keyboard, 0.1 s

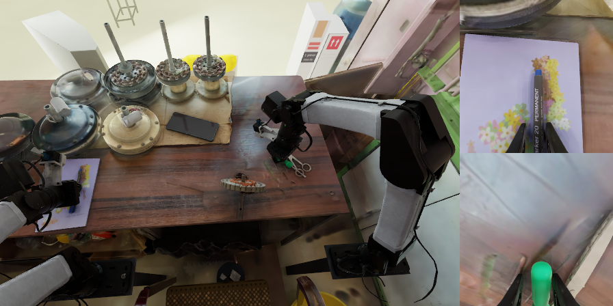R 188 638 361, 2 100 -3, 70 1 72, 32. L -441 632 240, -10 83 56, 99 3 14, 22. Camera 652, 3 86 51, 100 -4 0

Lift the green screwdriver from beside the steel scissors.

R> d1 f1 s1 x1 L> d4 r4 s5 e1 l1 x1
